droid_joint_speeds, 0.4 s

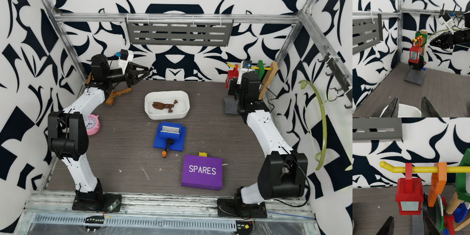R joints 5 83 68 -5 7 4, 468 -285 300, 94 -5 -35, -6 -100 -1, 33. L joints -4 108 85 19 70 1, 467 114 338, 28 -96 -2, -96 -28 2, 28. Camera -169 -36 925, 56 2 -82, 4 -100 0

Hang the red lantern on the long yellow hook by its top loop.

[0.03, -0.17, -0.07, -0.06, 0.03, 0.00, 0.63, 0.00, 0.00, 0.00, 0.00, 0.00, 0.00, 0.69]
